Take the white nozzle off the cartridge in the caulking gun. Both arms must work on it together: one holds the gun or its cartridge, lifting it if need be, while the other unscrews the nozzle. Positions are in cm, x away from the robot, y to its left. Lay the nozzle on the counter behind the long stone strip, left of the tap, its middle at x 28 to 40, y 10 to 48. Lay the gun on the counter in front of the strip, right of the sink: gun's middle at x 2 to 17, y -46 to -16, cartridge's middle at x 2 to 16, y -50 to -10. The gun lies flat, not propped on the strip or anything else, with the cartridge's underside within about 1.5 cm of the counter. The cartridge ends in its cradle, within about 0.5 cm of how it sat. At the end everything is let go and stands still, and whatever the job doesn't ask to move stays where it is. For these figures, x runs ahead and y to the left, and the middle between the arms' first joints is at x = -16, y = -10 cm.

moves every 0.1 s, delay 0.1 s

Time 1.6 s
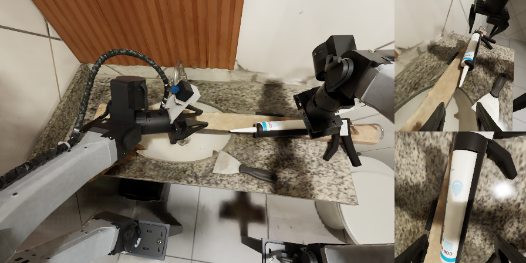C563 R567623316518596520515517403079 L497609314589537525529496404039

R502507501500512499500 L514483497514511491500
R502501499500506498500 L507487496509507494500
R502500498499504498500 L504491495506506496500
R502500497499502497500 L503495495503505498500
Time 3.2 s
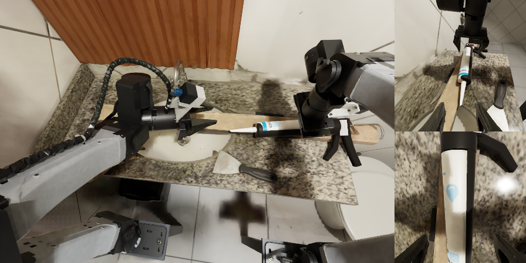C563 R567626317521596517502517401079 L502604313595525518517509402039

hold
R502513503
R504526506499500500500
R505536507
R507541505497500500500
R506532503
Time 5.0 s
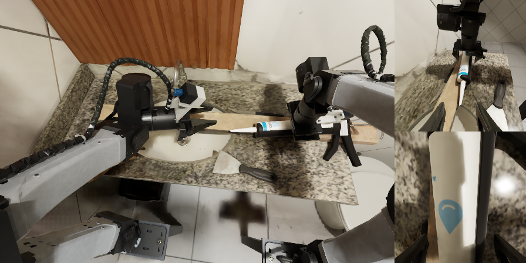C563 R569640320522597515502515401079 L502605313595525518517509402039

hold
R499501499500500500460
R499501499500500500460
R499500499500500500460
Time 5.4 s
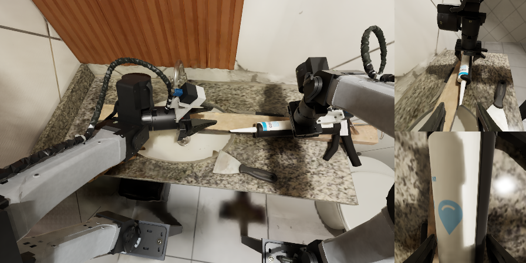C563 R569640320522597515502515401055 L502605313595525518517509402039

R500500500500500500460
R500500500500500500460
R499500500500500500460
R499491500
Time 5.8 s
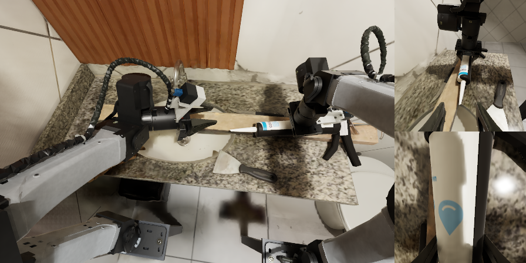C563 R569640320522597515502514401049 L502605313595525518517509402039

R500482500
R497468502497496505490
R492454503494493509490
R484446510492490514490
R477445514492487516490
R474457509492488515490
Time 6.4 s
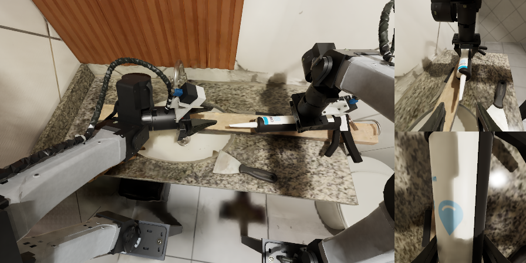C563 R566632322511599508506507400049 L502605313595525518517509402039

R474468499490489513490
R482478491492493509490
R488481491495495505490
R492481494499497503490
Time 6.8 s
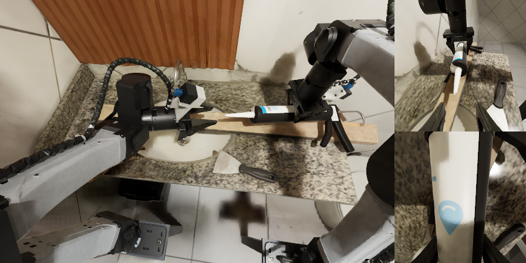C563 R561627324498600500514500401049 L502605313595525518517509402039

R495481499
R496481502503499501490
R497481504504499500490
R497483503503499500490
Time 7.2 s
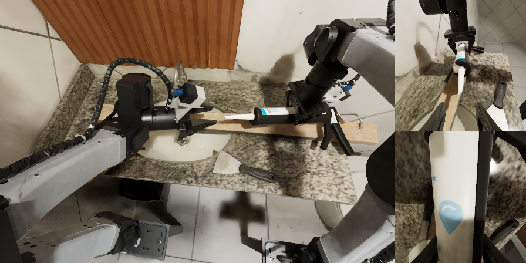C563 R560626322497600497516498401049 L502605313595525518517509402039

R498487501
R499491499
R500494499
R500495500
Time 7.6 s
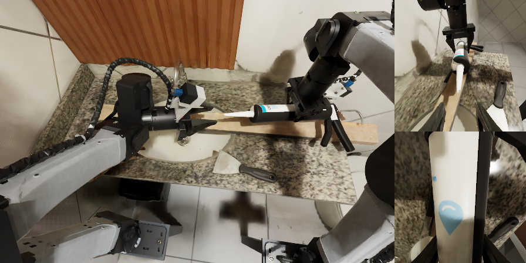C563 R559623323497600498517499401049 L502605313595525518517509402039

R500495501
R500495501
R500495502
R500497501
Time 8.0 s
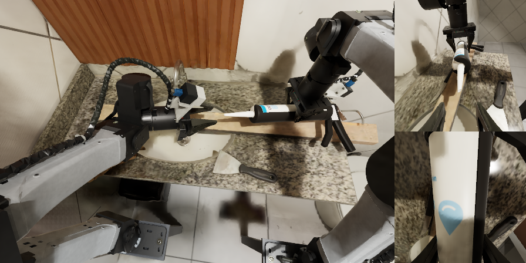C563 R559622323497600499517499401049 L502605313595525518517509402039

hold
hold
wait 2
L508502502517505503500
L517504504534509506500
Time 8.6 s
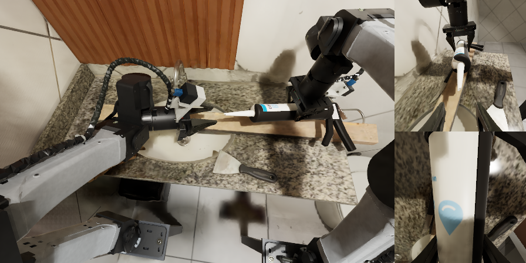C563 R559622323497600499517500401049 L502605313595525518516510402039

L525506506551514509500
L528504510562516510500
L529501513570517510500
L529501513573517510500
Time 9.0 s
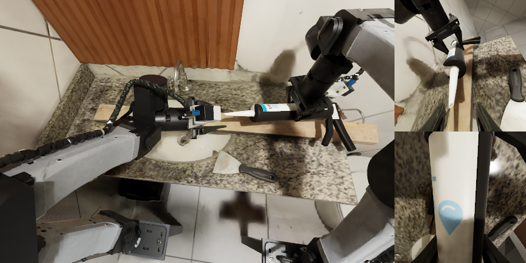C563 R559622323497600499517500401049 L510608313595527514499549413039

L529501512574517510500
L529502511573517510500
L524501511563515508500
L519500511554512507500
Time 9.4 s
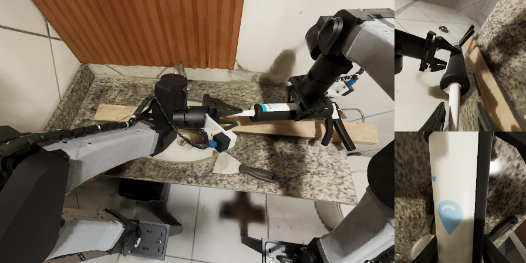C563 R559622323497600500517500401049 L520610315596527513480591464039

L510499509536507504500
L504498506522503502500
L501498504512501501500
L500499503506500500500
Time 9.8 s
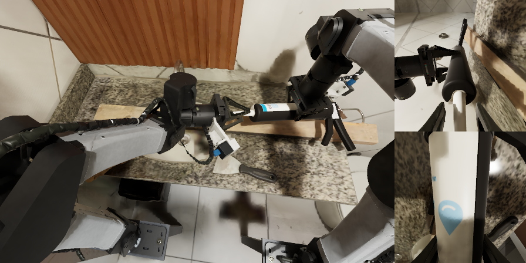C563 R559622323497600500517500401049 L524610317596526514474597498039

L500500502503500500500
hold
hold
hold
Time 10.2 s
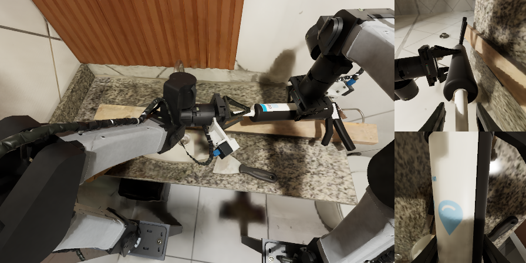C563 R559622323497600500517500401049 L524610317596525515474596502039

hold
hold
L500500500500500500462
L500500500500500500462
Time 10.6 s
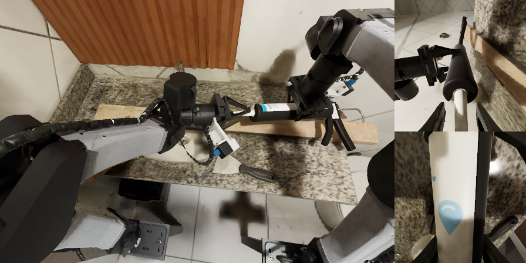C563 R559622323497600500517500401049 L524610317596525515474596503028

L500500500500500500483
L500500500500500500487
L500500500500500500487
L500500500500500500487
L500500500477494497490
L500500500454488493490
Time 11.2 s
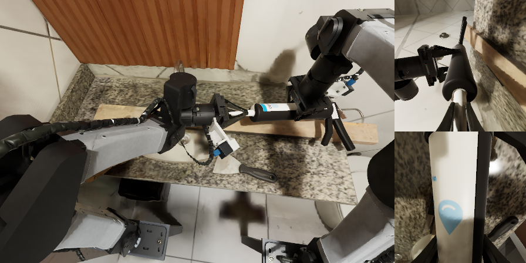C563 R559622323497600500517501401049 L524610317596526515474597501014

L500500500435483490490
L499500500424480488490
L499500500419479487490
L499500500417478487490
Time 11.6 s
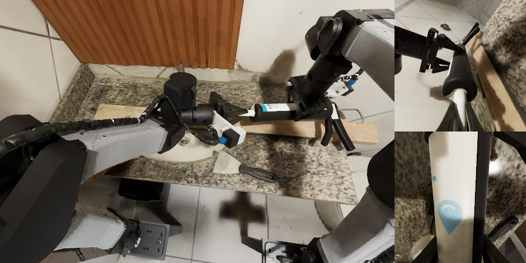C563 R559622323497600500517500401049 L524610317595526515486584447014

L500500499415478487490
L500500498415478487490
L499500499414478487490
L499500499414478487490
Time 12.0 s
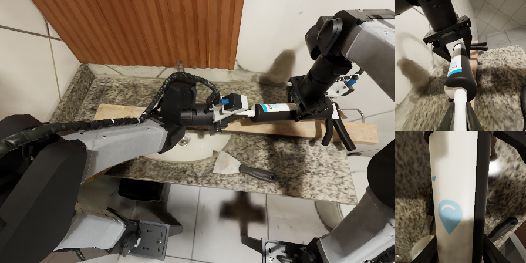C563 R559622323498600500517500401049 L524610317595526516510522403014

L499500499414478487490
R497500500 L499500498415478486490
R497500500 L494498497438484490490
R498500500 L488497496461491494490
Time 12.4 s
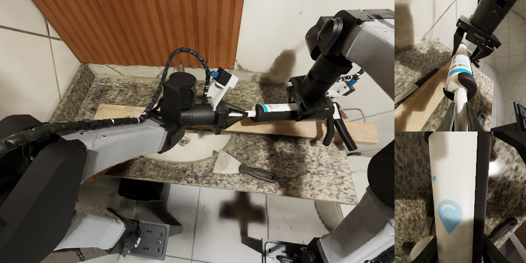C563 R560622323498600500517500401049 L524610317595527516528446421014

L481495494479496497490
L474493492488498499490
L478496492493499500490
R502500500 L486498492496500500490
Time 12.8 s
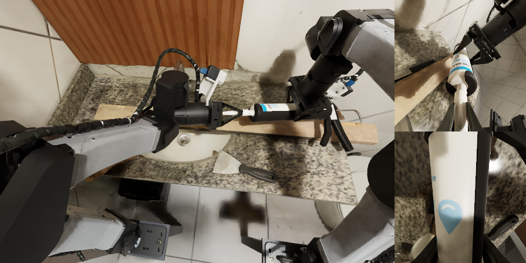C563 R558622323495600500516500401049 L519609317595527516531429437014

R503500501 L495499491497502499490
R503500501 L497499491498502499490
R503500501 L497497492
R503500501 L497497493
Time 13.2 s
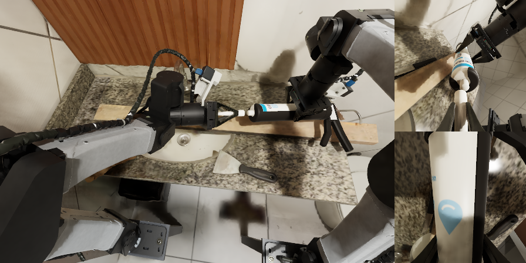C563 R558622323495600499516500401049 L517609316595528516532427439014

R503500501 L498496494
R503500501 L499496497
R502500501 L499498499
R502500501
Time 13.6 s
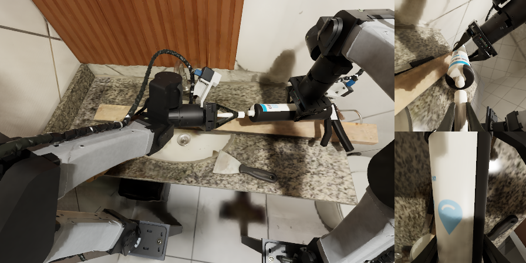C563 R559622323496600499517500401049 L517608315595527515530427439014

hold
hold
hold
hold
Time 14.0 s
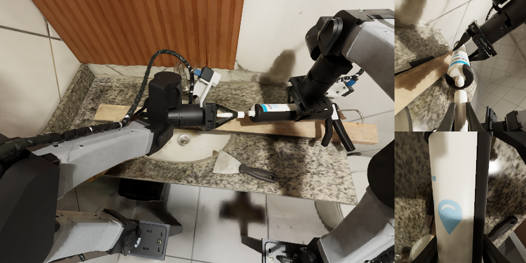C563 R559622323497600499517500401049 L517608315595527515530427439014

R500501498500501499490 L486498499501499501490
R500503495500502498490 L473495498501498502490
R500506490499504496490 L448495504505493507490
R500509484499506495490 L433496510508490512490
R500508479499508494490 L424504515509488516490
